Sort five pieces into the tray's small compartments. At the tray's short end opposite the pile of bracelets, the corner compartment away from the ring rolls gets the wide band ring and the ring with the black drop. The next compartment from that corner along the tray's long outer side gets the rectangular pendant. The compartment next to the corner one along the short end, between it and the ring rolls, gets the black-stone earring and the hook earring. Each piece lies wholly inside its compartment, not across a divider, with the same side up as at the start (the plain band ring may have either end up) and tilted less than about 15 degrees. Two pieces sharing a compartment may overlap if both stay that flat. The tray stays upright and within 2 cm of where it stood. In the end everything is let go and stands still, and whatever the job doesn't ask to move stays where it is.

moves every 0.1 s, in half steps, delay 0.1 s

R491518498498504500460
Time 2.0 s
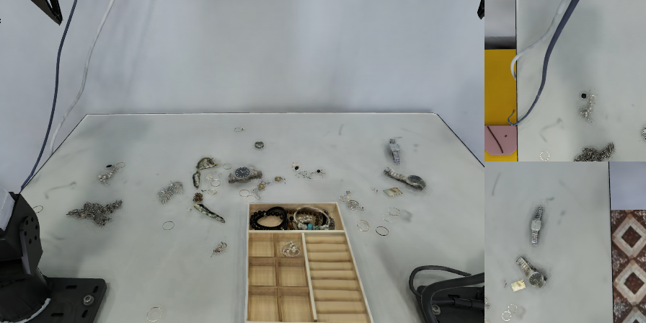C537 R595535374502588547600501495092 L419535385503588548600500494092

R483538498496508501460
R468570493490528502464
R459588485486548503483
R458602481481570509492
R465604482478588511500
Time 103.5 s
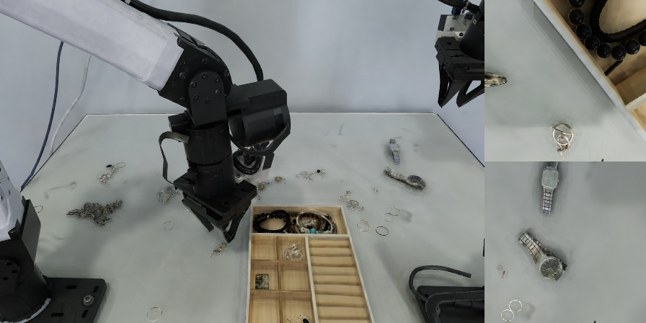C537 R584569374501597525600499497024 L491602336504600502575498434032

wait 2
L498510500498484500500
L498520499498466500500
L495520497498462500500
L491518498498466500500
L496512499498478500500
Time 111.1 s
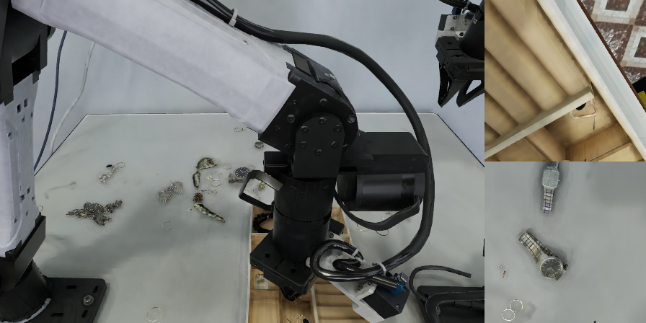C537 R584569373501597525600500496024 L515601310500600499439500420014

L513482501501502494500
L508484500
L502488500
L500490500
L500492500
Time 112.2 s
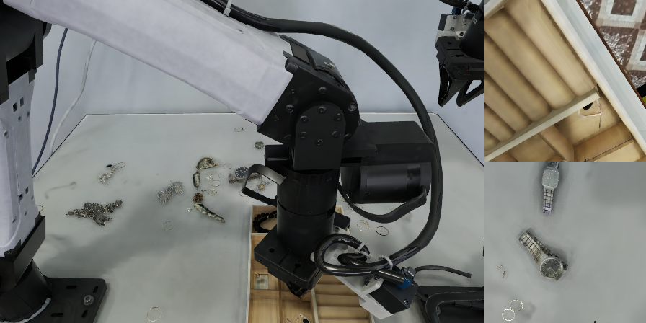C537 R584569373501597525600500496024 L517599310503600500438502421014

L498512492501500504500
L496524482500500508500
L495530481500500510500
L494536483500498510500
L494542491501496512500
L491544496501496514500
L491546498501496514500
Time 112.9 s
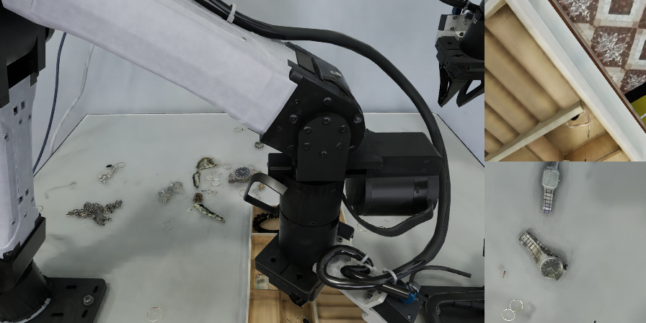C537 R584569373501597525600500496024 L517600308502600500437501423014

L493544497501496512500
L493538497500496510500
L495532497502496508500
L495530497502496508500
L496530499502496508500
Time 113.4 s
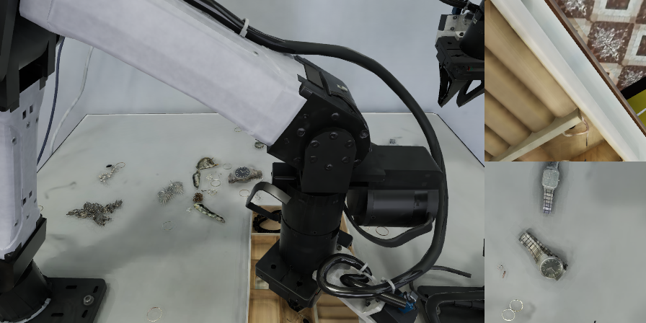C537 R584569373501597525600500496024 L516602307499600500437500422014

L496530499502496508500
L496528499502496508500
L496522501501496506500
L498512500
L500506500
L498504500
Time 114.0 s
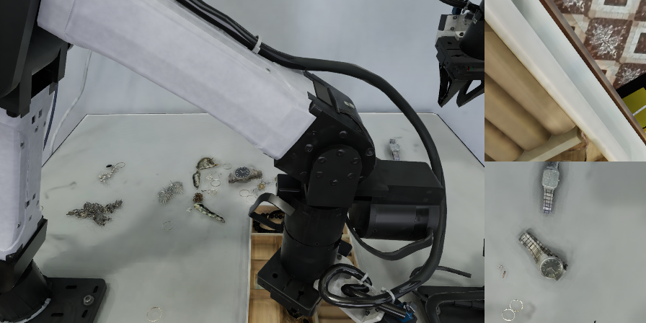C537 R584569373501597525600500496024 L516605307497600501438499421014

L498504500
hold
L500502510500470500500
L501504522500440500500
L505504528500414500500
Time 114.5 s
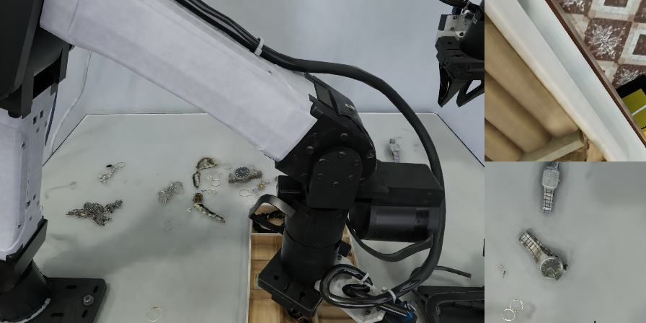C537 R584569373501597525600500496024 L516606307497600501443499418014

L503506528500400500500
L504504518500414498500
L503504505500434498500
L501502504500458500500
L497502505499476502500
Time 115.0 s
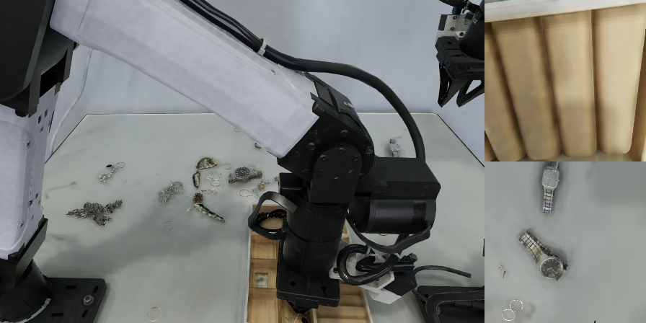C537 R584569373501597525600500496024 L517606310498600501486500401014

L497502505499488502500
L497500505499494502500
L499498504
L499498504
L501498504
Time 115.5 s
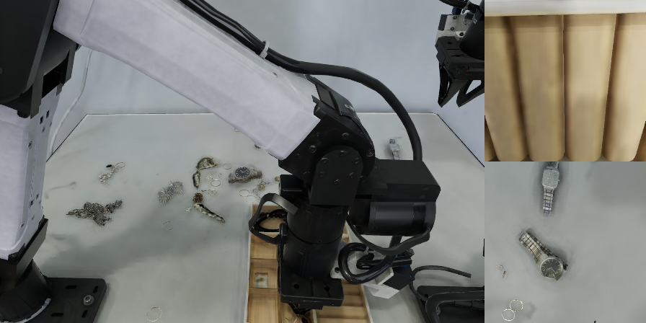C537 R584569373501597525600500496024 L517607310497600501493501400014

L501498504
hold
hold
hold
hold
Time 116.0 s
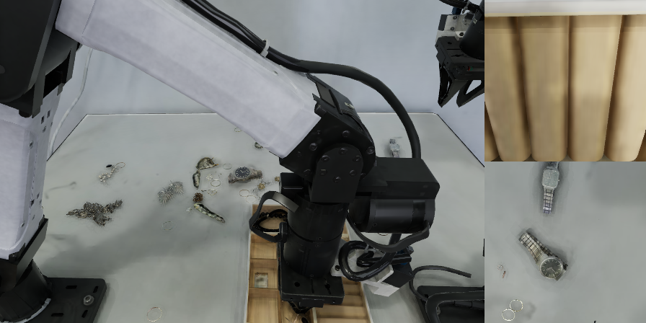C537 R584569373501597525600500496024 L517607310497600500494500400014

hold
L500500502502500500514
hold
L500500502502500500496
L500500500502500500495
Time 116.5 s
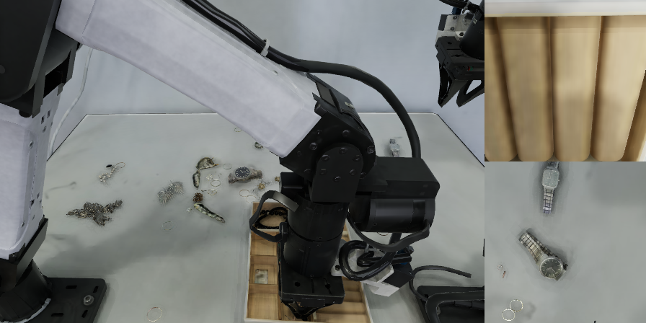C537 R584569373501597525600500496024 L517607310497600499494499400024

L500500500500500500495
hold
hold
hold
hold
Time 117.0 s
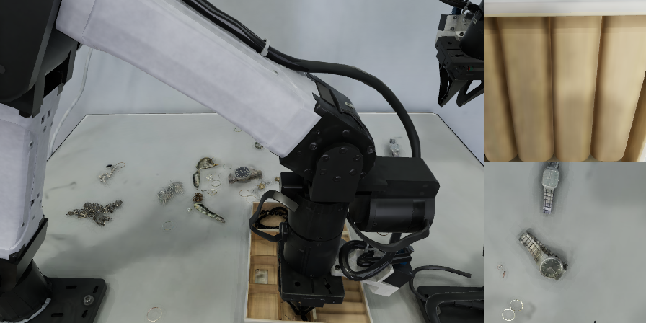C537 R584569373501597525600500496024 L517607310497600499494499400017

hold
L502480500501500494500
L504462501500500490500
L502446500501500485500
L502428500500500482500
L496438536500498482517
L486458571501498485517
L469480618499498488509
L457490640499502488500
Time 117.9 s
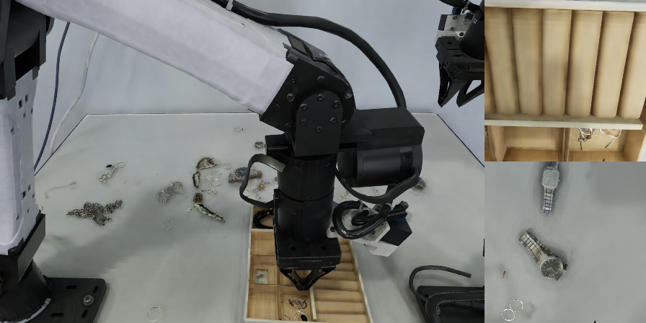C537 R584569373501597525600500496024 L517599318505600500499500400033

L455488648500506484500
L459486646499510480500
L459486639499512478500
L460488635498512476500
L464488632498512476500
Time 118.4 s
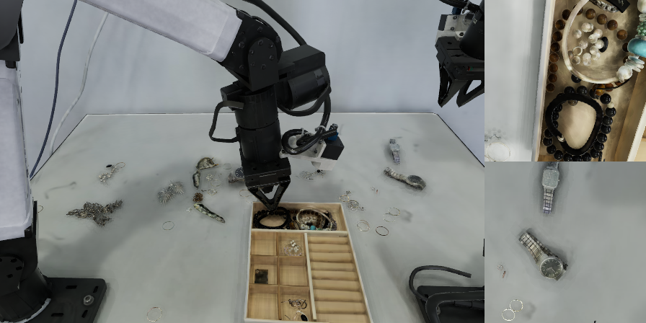C537 R584569373501597525600500496024 L509598354515599503509501400034

L465488632498512474500
L475488636500512473500
L484490641499512471500
L486494641500514473500
L486492641500514475500
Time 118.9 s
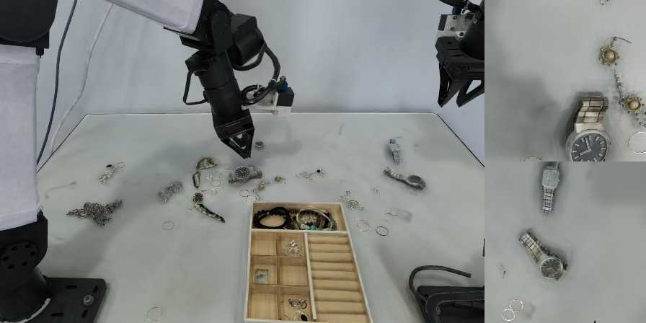C537 R584569373501597525600500496024 L500597387529596505514500401034

L486492639501514479500
L486492641502514481500
L489504626500514484500
L492516613501514487500
L503530563502514489500
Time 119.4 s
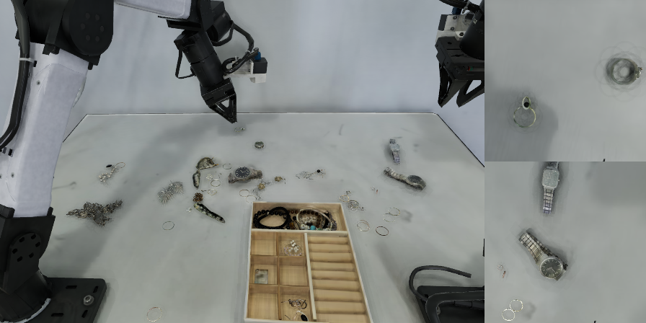C537 R584569373501597525600500496024 L493597419536593505515499401034

L514538523502514491500
L518524498500512492500
L518512490498510492500
L515510486497510495500
L515510486497508495500
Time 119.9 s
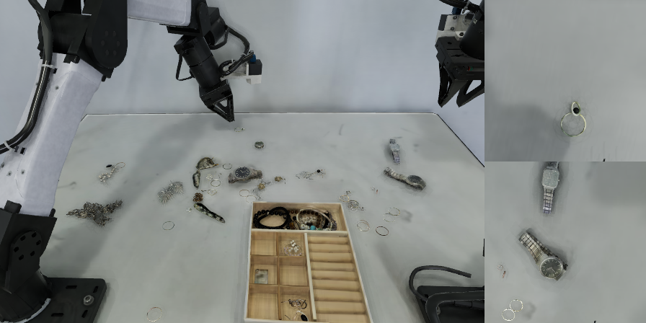C537 R584569373501597525600500496024 L492601426538592506513501401034

L513510487497508495500
L513510487497508495500
L511512487497506497500
L505512488497504497500
L502510491
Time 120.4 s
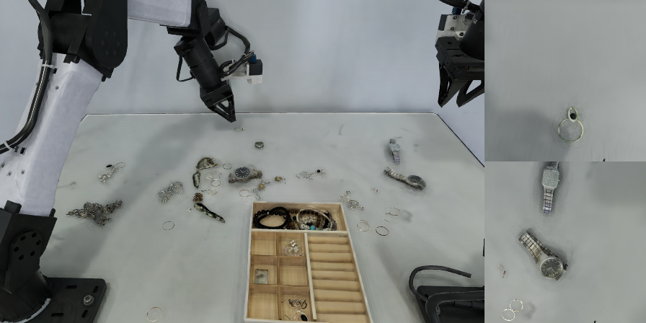C537 R584569373501597525600500496024 L493601426540592505511500401034

L503504495
hold
hold
L520504497502486500500
L539510493504472499500
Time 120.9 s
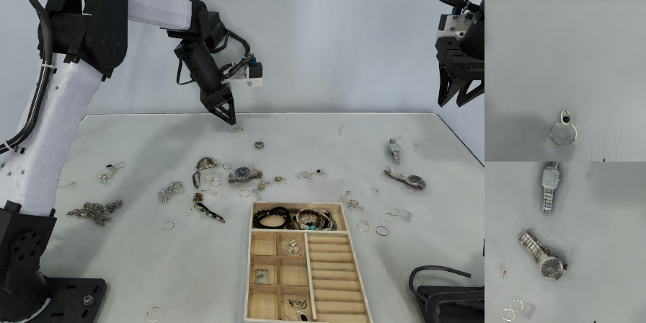C537 R584569373501597525600500496024 L494603425541591504510500401034

L538506485500466500500
L526486490502466500500
L500466508504470499500
L481470515502476501500
L481470515504482501500
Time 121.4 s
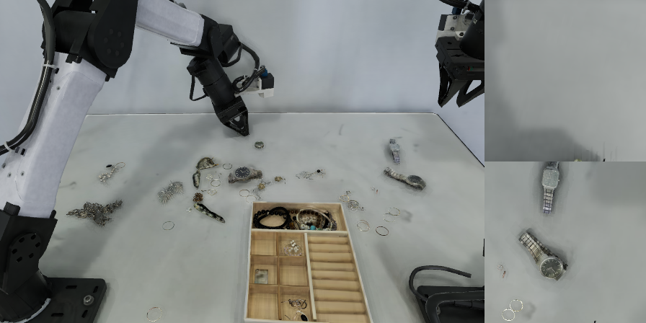C537 R584569373501597525600500496024 L500609423542591509523499403034

L485470514504488501500
L486470511505490503500
L486470511505490503500
L486468511507490503500
L486470511507490503500
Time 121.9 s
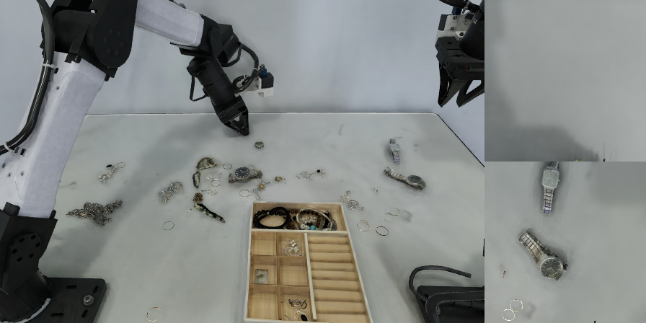C537 R584569373501597525600500496024 L500609423541591509525498403034

L488470511505492503500
L492472510504496501500
L496478509
L501482512505498497500
L504484509
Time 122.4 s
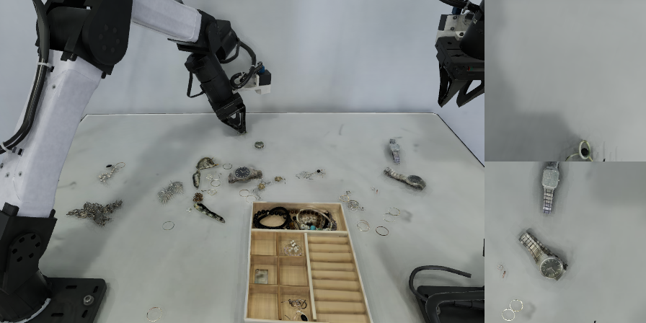C537 R584569373501597525600500496024 L498607424539591511529500404034

L506490507
L505494505
L505496505
L505496503
L503498503
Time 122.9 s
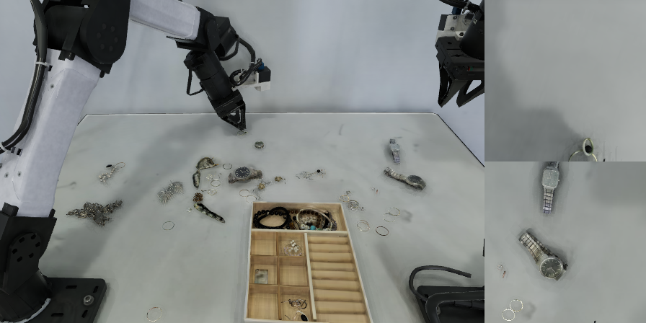C537 R584569373501597525600500496024 L498605424539591513529501404034

hold
hold
L490504509500498498500
L475510516498496499500
L477518514
L485528506
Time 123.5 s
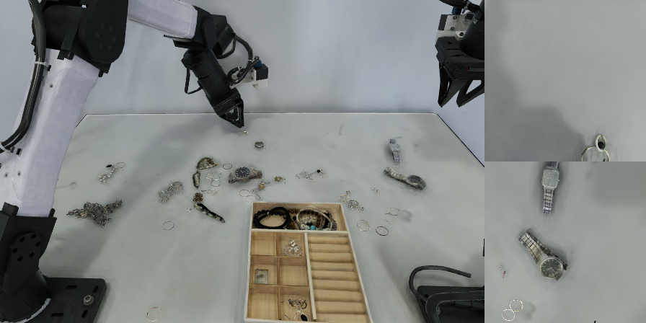C537 R584569373501597525600500496024 L496604427540590515531501405034

L506538490494504501500
L517548477491506504500
L515548476489506505500
L509548479489506505500
L509548479489506505500
L509548479489506505500
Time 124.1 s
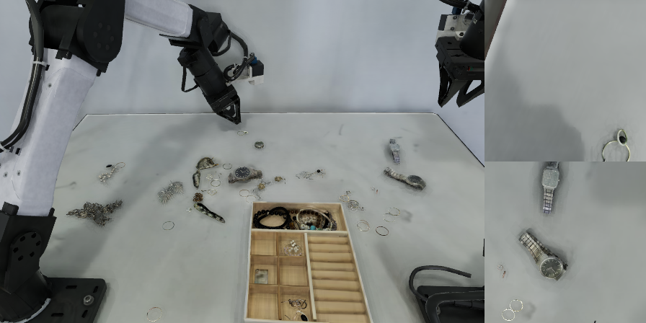C537 R584569373501597525600500496024 L495604429541590517533503406034

L509550477489506505500
L509552475489506505500
L507546478489504505500
L502530483493504504500
L500514490
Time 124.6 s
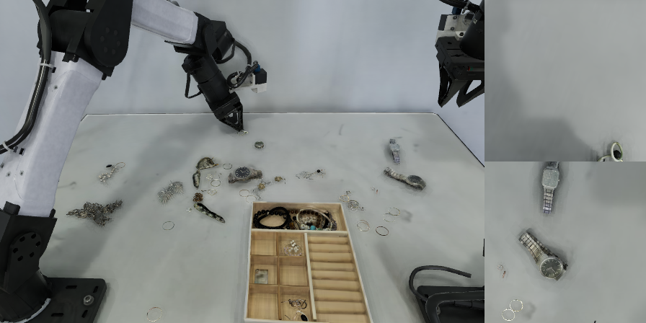C537 R584569373501597525600500496024 L496608427540591513531500405034

L497510495
L497510495
L497510495
L497510495
L497510495
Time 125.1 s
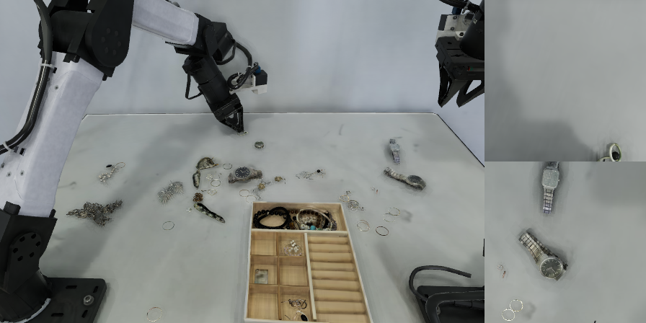C537 R584569373501597525600500496024 L496609427540591513530500405034

L497510495
L497508495
L497508495
L497508495
L497508495
L497508495
L497508495
L497508497
L497508497
L497508497
L497508497
L497508497
L497508497498498500506
L497508497498498500506
L497508495
L495508495
L495508495
L495508495
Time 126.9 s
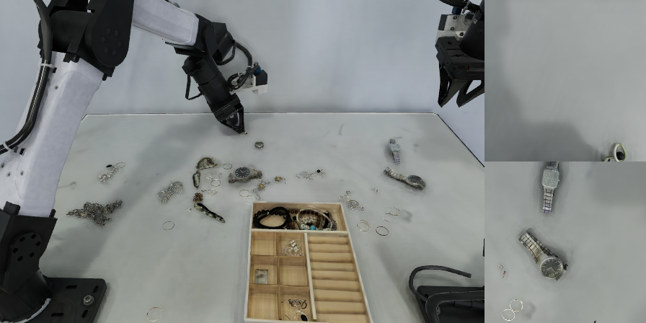C537 R584569373501597525600500496024 L497609427541590513530500405039

L496486499502498501500
L496462501506498499500
L496446501508498498500
L497428505512498497500
L500410498509496504495
L501394496507496511495
L506410499507492519500
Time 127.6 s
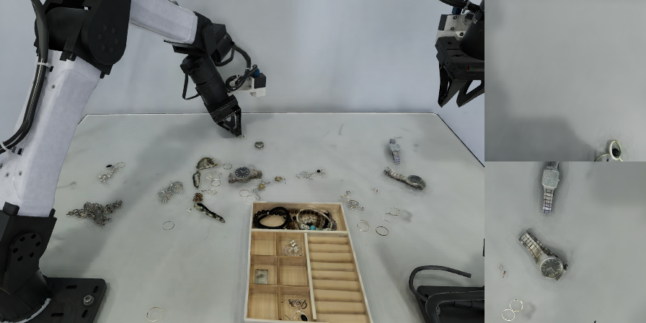C537 R584569373501597525600500496024 L494608421536593506530494405036

L513428513509488522500
L510456524510488516500
L508482535513488509500
L502484536513488503500
L502470534514490499500
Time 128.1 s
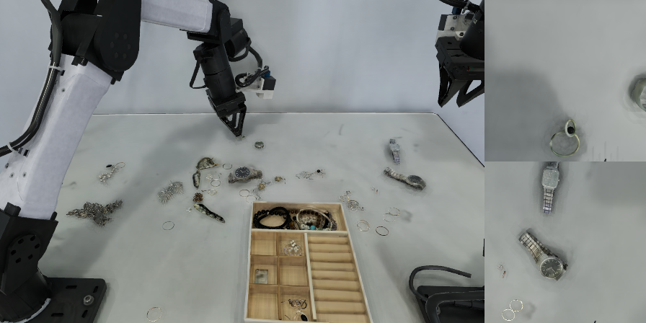C537 R584569373501597525600500496024 L495606417522598501531494405035

L508456535515492494500
L510454533515494492500
L510454533517494492500
L510454533517494492500
L509454529515494492500
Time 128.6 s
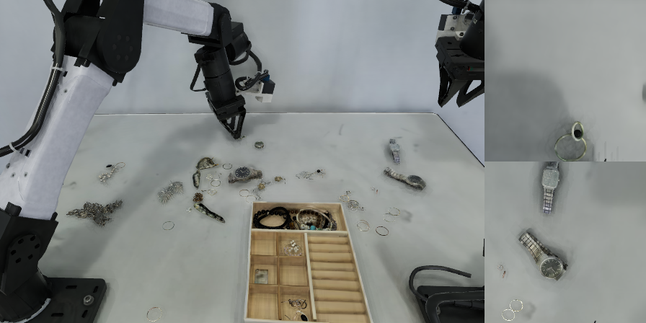C537 R584569373501597525600500496024 L494607418520598502533495406035

L506456523511496495500
L504462518509496496500
L502472510507498496500
L499482502
L500488500
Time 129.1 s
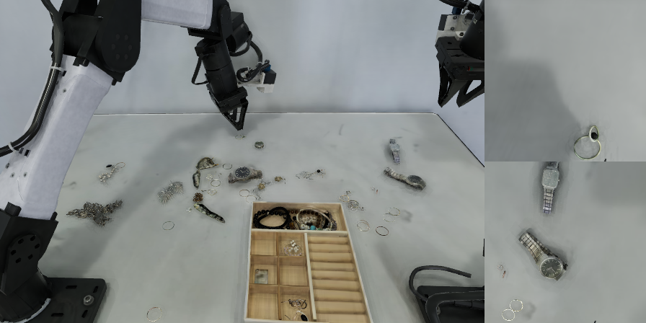C537 R584569373501597525600500496024 L496603421523597507535499406035

L499498496
L497506497
L497510495
L497510495
L499508494
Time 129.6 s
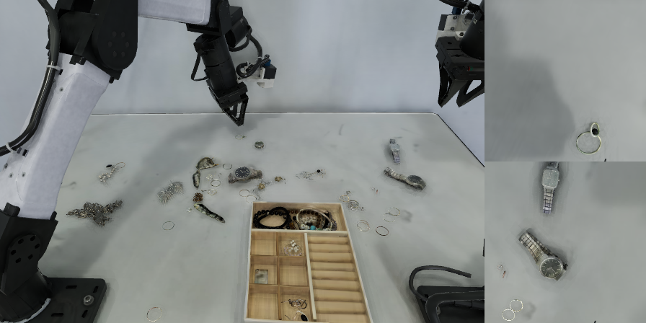C537 R584569373501597525600500496024 L496601421523597509535500406035

L500504498
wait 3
L497498486497500505500
L494492475496498509500
L491498471495496514500
L496500474495494514500
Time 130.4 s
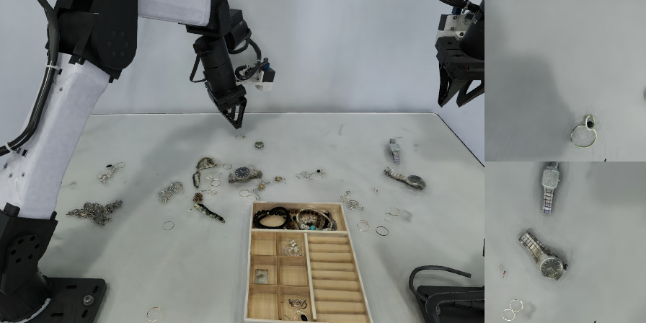C537 R584569373501597525600500496024 L494602419521598507535499406035

L500502484496496511500
L500500490499498506500
hold
hold
L503500497
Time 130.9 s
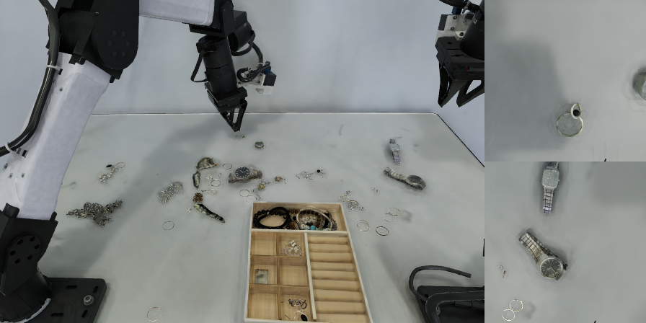C537 R584569373501597525600500496024 L494602417516599505537499407035

L503498497
L503498497
L503498497
hold
hold
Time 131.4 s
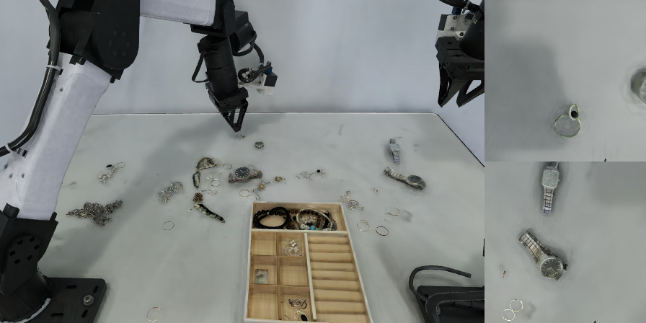C537 R584569373501597525600500496024 L494602417515599506537500407035

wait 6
L509512504500496500500
L518522508501492498500
L521532509501492498500
L517544504498492500500
L506554499493494504500
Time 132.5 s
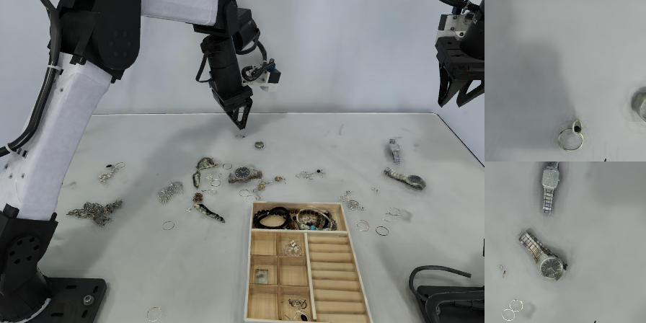C537 R584569373501597525600500496024 L497601418518598510539502408035

L499560496491496506500
L494566493487498507500
L493570489486500510500
L494566491488500509500
L494556493489500507500
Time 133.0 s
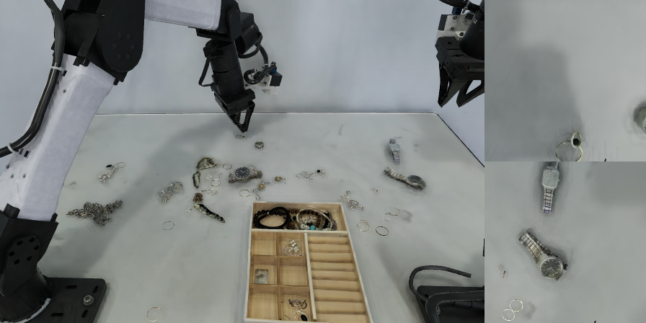C537 R584569373501597525600500496024 L498604418517598509541501409035

L494546493491500506500
L496544493491500506500
L496546493491500506500
L496544493491500506500
L497538495493500504500
L498522499
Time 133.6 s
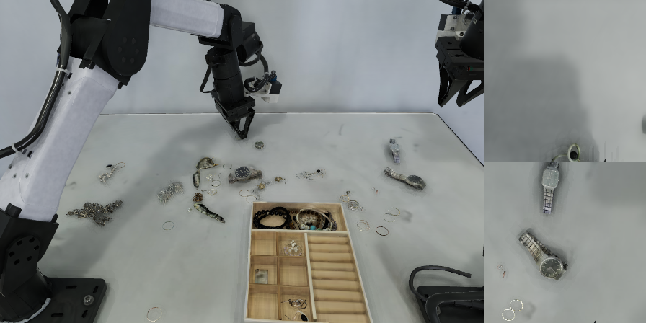C537 R584569373501597525600500496024 L497608417515599506541499409035

L500508500
L500508500
L500508500
L500508500
L500508500
L500506500
L500506500
L500506500
L500506500
L500506500
L500504500498500500495
L500502502500500500495
L500502500498500500495
L499502496498500500495
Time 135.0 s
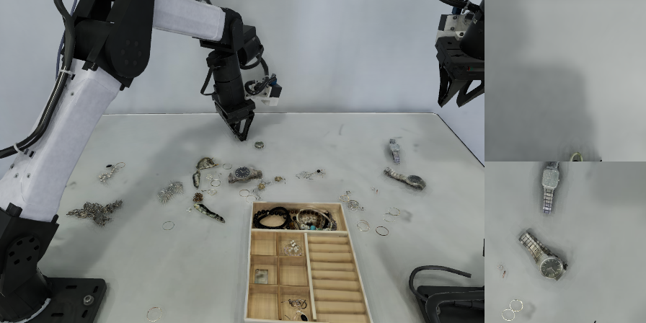C537 R584569373501597525600500496024 L497609418514599506541500409030

L499502496498500500495
L499502494498500499495
L501500494498500499495
L500502492496500499495
L500502492496500499495
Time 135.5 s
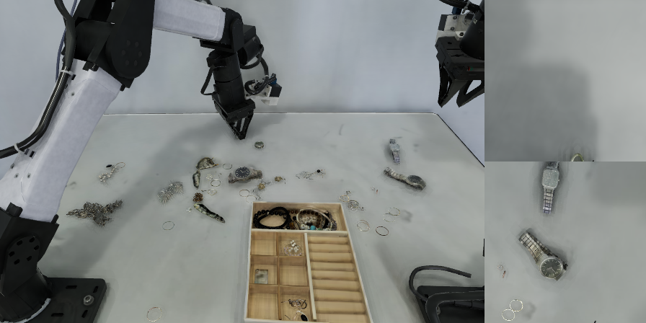C537 R584569373501597525600500496024 L497609418514599507541501409021

L500502492496500499495
L500500492
L500500492
L503500493
L503480495501500496508
L503458497505500495500
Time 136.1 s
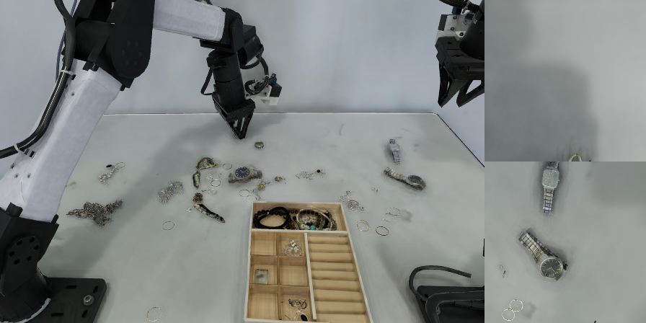C537 R584569373501597525600500496024 L497609418514599507541500409019

L503440497506500492500
L503424497508500492500
L503408479511502493500
L506392464515504494500
L512388421516508496500
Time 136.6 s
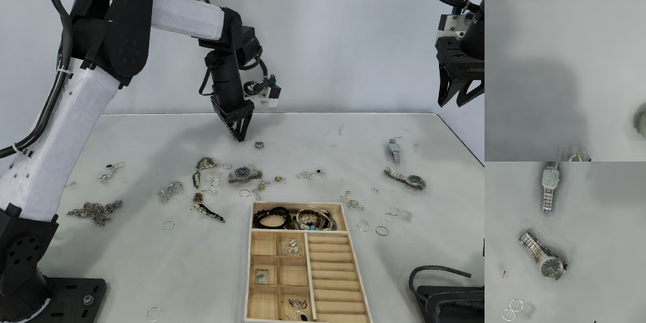C537 R584569373501597525600500496024 L497608414514599502541496409019

L518392387518514496500
L520406368518518496500
L518418366516518498500
L512428370516518500500
L511434372516518500500
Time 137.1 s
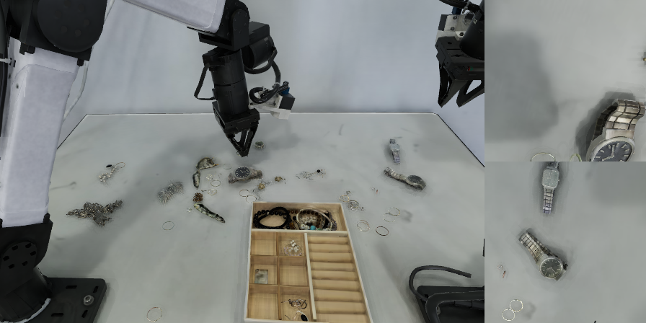C537 R584569373501597525600500496024 L499600384512599497529493405019

L511438372518520500500
L511442374518520498500
L511450372516518498500
L511458374516518498500
L510466370516516498500
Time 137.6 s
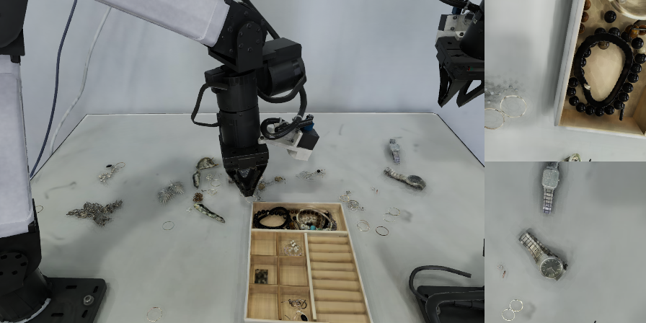C537 R584569373501597525600500496024 L501597351506600494511493401019

L510470370516514498500
L510470370514510497500
L511472372513508495500
L512474386512502491500
L511476401512498489500
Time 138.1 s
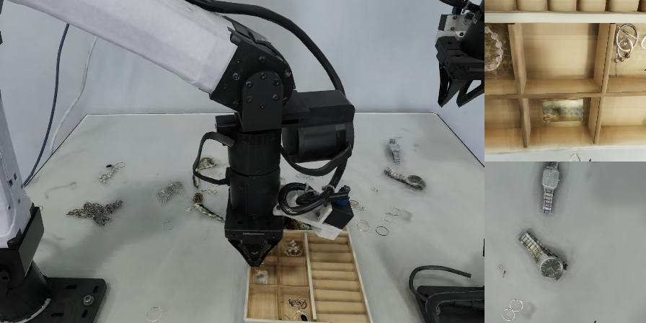C537 R584569373501597525600500496024 L503598318499600494494494400019

L511484444511494487500
L513494476511492487500
L513492503511492487500
L513486511511494487500
L511482514511496487500
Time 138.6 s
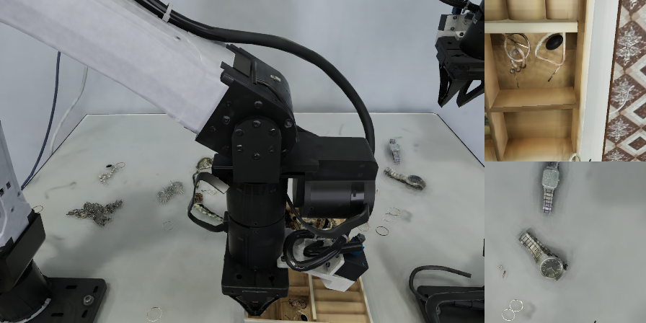C537 R584569373501597525600500496024 L503600306499600494495494400019

L511480514511498487500
L513478513510500489500
L515476513509500487500
L515476511509500487500
L514476507505500488500
